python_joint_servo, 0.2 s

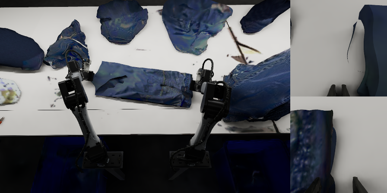R joints -15 114 63 -3 -12 0, 464 -318 26, 62 5 -78, -13 -98 -17, 42. L joints 22 141 102 -13 30 24, 579 375 16, 69 -26 -68, -26 -96 10, 10. Camera -184 0 952, 52 0 -85, 0 -100 -1
right.servo_j([-0.261, 1.989, 1.104, -0.050, -0.212, -0.003])
right.gripper.move(0.042)
left.servo_j([0.381, 2.459, 1.783, -0.224, 0.517, 0.425])
left.gripper.move(0.010)

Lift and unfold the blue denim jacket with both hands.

right.servo_j([-0.259, 2.005, 1.065, 0.000, -0.224, -0.011])
left.gripper.move(0.005)
